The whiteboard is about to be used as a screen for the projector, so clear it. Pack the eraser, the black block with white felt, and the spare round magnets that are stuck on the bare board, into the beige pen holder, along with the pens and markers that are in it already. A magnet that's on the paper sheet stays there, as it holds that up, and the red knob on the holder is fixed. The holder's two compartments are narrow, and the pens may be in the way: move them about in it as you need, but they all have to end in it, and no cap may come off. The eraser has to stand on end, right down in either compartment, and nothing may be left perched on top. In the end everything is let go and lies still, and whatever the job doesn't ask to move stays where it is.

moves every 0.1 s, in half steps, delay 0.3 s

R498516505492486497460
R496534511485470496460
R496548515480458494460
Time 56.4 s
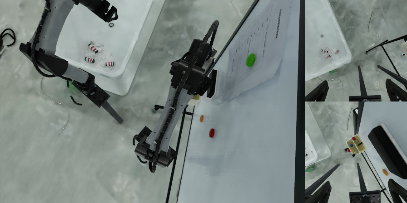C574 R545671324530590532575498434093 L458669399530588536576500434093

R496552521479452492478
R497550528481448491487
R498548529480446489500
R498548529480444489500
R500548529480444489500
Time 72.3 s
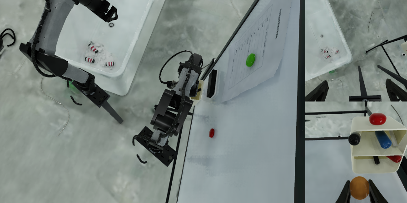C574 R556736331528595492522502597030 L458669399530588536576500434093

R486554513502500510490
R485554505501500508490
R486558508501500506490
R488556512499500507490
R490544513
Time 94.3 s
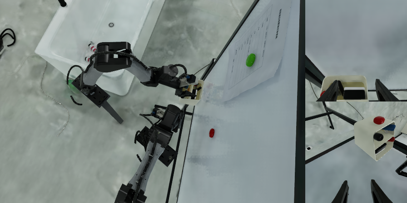C574 R540735302550574546519439577038 L559725331592533478478498403060

L494350492501500493500
L488336479
L489354481502500490500
L484354459501500488500
L476368443499498494500
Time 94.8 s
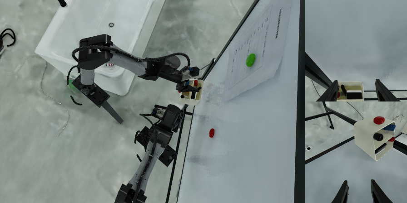C574 R540735302550574546519439577038 L558703330592534478478498403060

L470366415
L468350400498498490500
L474376437499496487500
L475398454498492490500
L478420460499490492500
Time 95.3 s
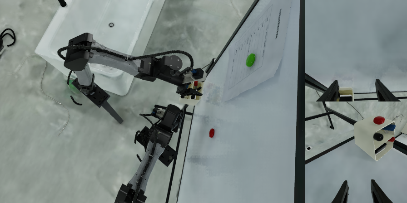C574 R540735302550574546519439577038 L555681312591533475474500404060

L476414447498492490500
L480408450496496486500
L480406450495494485500
L481408452495492485500
L476408436494494487500
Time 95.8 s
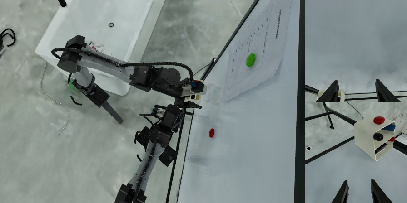C574 R540735302550574546519439577038 L552676300591535476474501403060

L479418448494496487500
L483428453494494487500
L487442457496492491500
L489446450496492491500
L489446452494494492500
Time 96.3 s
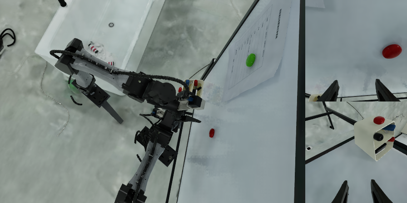C574 R540735302550574546519439577038 L548668287592532476475501403060

L493454475494494492500
L495456485494494492500
L496456486494494492500
L496452482494496492500
L496452482494496492500
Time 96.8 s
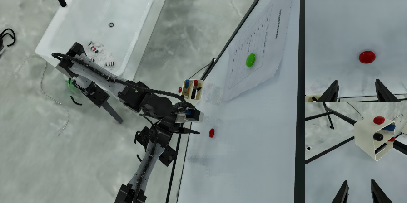C574 R540735302550574546519439577038 L546666279592532477475502403060

L496452486494496492500
L496456486494496492500
L496456486494498492500
L496458486494498492500
L498458495494498492500
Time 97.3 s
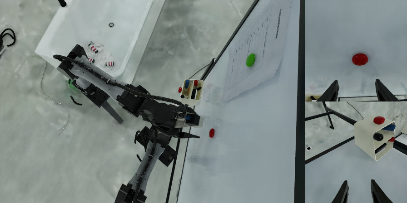C574 R540735302550574546519439577038 L546665274592532478476502403060

L497458499493496490500
L499456503493498490500
L498458501493498490500
L498456501493498490500
L498458501493498490500
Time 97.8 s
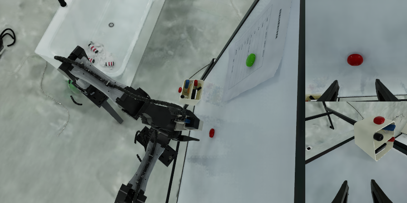C574 R540735302550574546519439577038 L545665273592532479476503403060

L498458501493498490500
L498464501494500492500
L498470501495500494500
L498478501496500495500
L496482502
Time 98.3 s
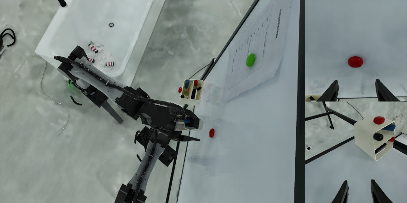C574 R540735302550574546519439577038 L546662273593530479477502403060

L496488502
L496490502
L496490502
L497490503
L496492502
L496494502
hold
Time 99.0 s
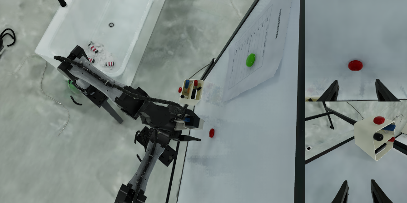C574 R540735302550574546519439577038 L546660273594528478477501403060

hold
L502504499
L502506499
L502506499
L502504499
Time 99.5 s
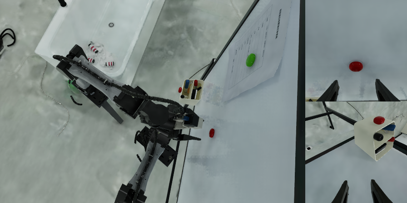C574 R540735302550574546519439577038 L545659273594527478477500403060

L502504499
L502504499
L502504499
L518512496501500502487
L534518493501500502487
L546526490501500502493
L552546488
L547554492505500506500
L541548495505500506500
L535534495
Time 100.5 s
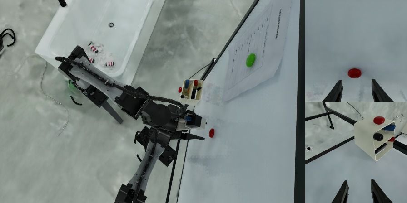C574 R540735302550574546519439577038 L549659271594525478477499403048

L531526497
L523528498
L520532500
L515532500504500505460
L515532500504500505460
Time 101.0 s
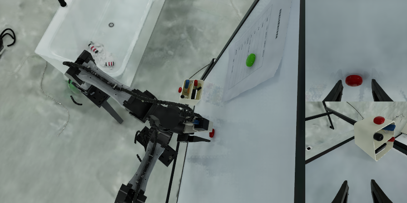C574 R540735302550574546519439577038 L553660270594526478478499403048

L515532500504500505472
L515532495503504503493
L515534493503504503500
L515536495504502505500
L514538498504502505500
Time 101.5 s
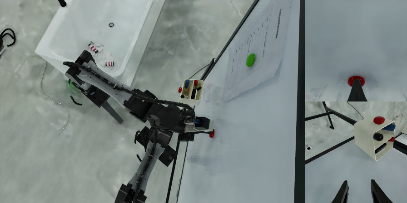C574 R540735302550574546519439577038 L553660271594525479478499402000

L498536501505502506500
L483536506505502506500
L463540525504502509500
L444542547507502515500
L454522573505500515500
